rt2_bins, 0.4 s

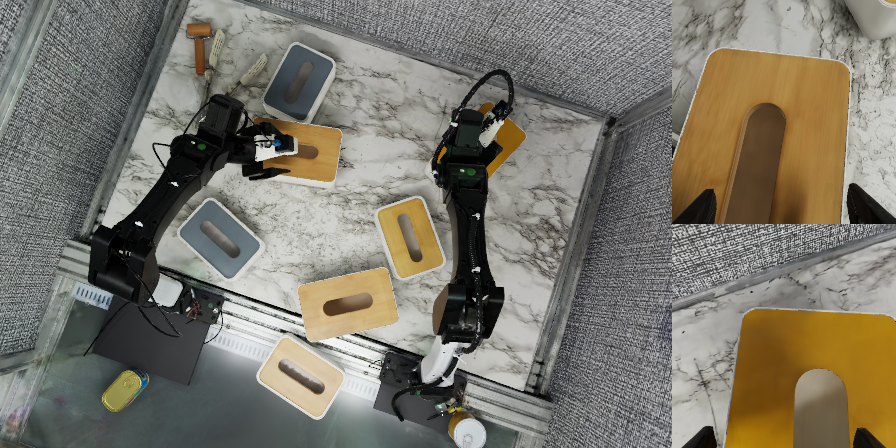R 565 -234 140, 66 -28 -70, -39 -92 0, 69. L 384 163 140, 31 -65 -69, -93 -36 -7, 69. Camera 167 -29 1199, 10 3 -99, 31 -95 0

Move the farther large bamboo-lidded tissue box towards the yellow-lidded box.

0 135 135 125 129 131 127 71 129 121 124 130 133 113 70
